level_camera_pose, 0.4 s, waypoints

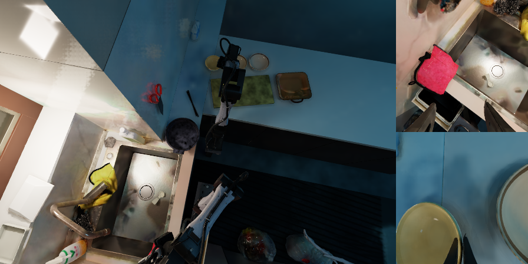R 153 1037 738, -15 78 61, 93 33 -19, 5. L -147 829 -249, -53 82 -23, -41 -1 91, 57. Camera 1088, 0 96 27, 100 0 0
R538759434485578561593533481005 L463707188447582477459499591057

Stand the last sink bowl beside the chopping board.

R539762433484579559592534479000 L463707188447582477459499591058
